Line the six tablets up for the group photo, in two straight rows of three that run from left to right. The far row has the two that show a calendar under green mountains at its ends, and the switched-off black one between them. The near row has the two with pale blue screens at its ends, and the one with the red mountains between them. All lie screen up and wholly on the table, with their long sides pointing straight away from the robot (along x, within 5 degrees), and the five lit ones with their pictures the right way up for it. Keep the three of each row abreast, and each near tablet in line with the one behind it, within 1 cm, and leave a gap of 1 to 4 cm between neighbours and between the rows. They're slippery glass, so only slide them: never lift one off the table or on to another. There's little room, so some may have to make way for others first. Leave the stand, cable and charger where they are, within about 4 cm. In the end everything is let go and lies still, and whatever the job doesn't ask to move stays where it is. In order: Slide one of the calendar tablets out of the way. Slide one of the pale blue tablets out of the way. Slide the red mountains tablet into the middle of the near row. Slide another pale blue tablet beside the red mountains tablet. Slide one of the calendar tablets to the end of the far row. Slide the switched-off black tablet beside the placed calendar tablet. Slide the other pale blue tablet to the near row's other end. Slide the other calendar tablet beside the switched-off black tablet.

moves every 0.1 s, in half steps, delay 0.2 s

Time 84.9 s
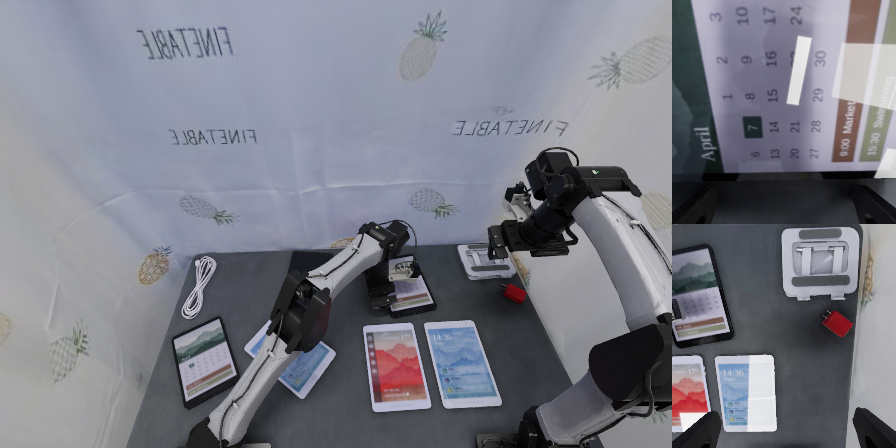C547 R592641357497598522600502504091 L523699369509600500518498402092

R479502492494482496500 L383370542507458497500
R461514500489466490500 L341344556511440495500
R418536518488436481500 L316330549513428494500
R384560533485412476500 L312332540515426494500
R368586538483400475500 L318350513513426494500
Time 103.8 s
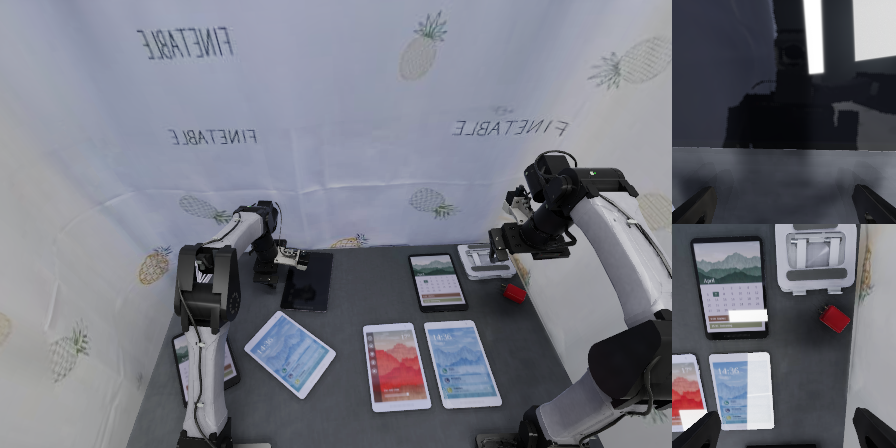C547 R594643356499598519600501503091 L450698387508600503489504401092

R495490504 L515516478488502497500
R494494502 L515516478488502497500
R496494502 L515516478488502497500
R496494502 L515516478488502497500
R496494502 L514514481489500496500
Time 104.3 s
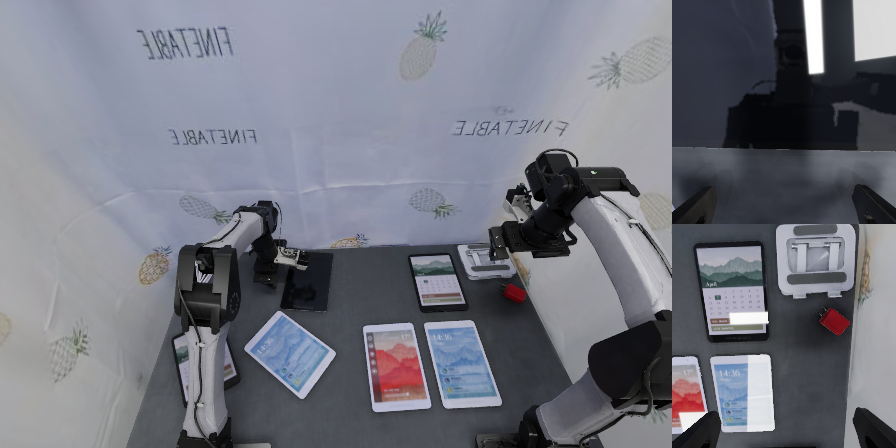C547 R594642357499598521600501503091 L450698387508600503489504401092

R496494502 L510508487492500497500
R496494502 L506502493
R496496502 L503500497
R497498499 L504500498
hold
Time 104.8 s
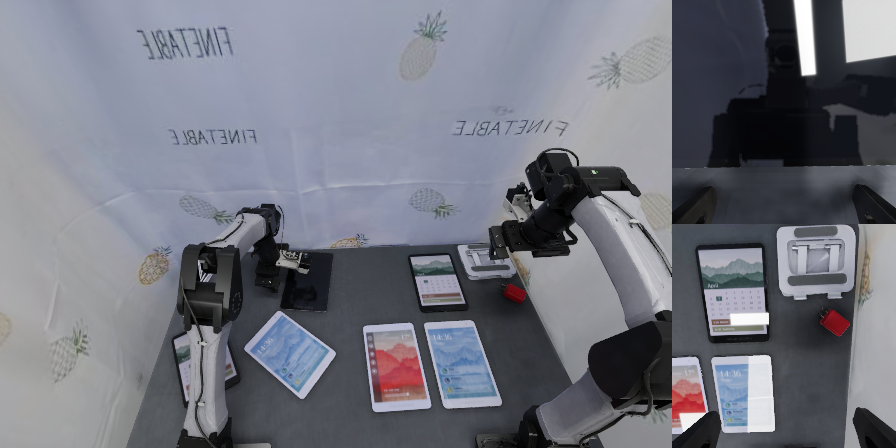C547 R593642357498598521600501503091 L451700385509600499489500401092

hold
hold
hold
hold
hold
hold
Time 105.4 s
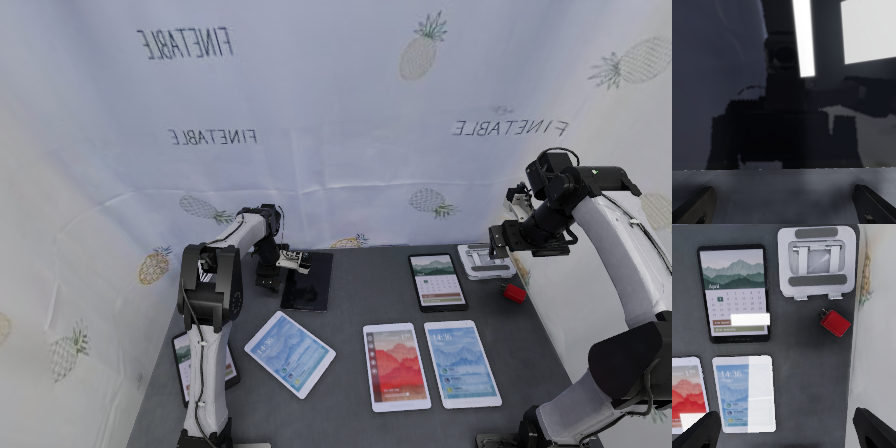C547 R593642357498598522600501503091 L452700384510600498489499401092

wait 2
L507500501
L513500501500498500500
L522500499
L528500499500496500500
L534500498
L539500499
L545502498502496499500
L549502498
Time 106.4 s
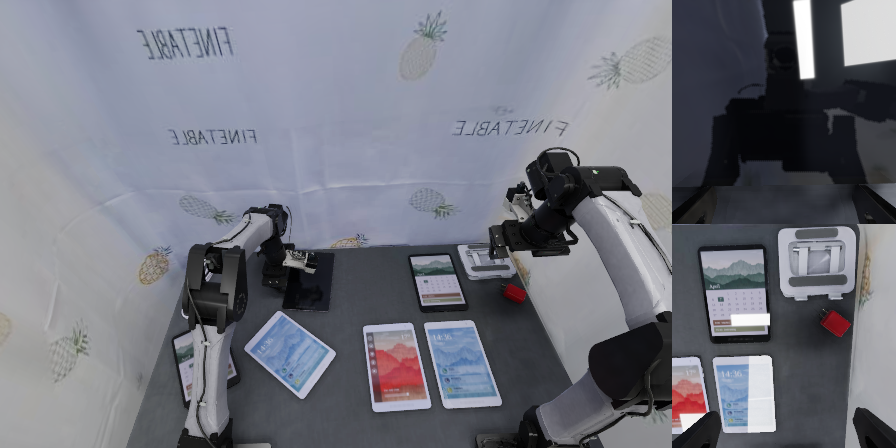C547 R593642357498598522600501503091 L457699384510600498490499401092

L549504498
L549504498
L548502499502496499500
L546502502
L546502502
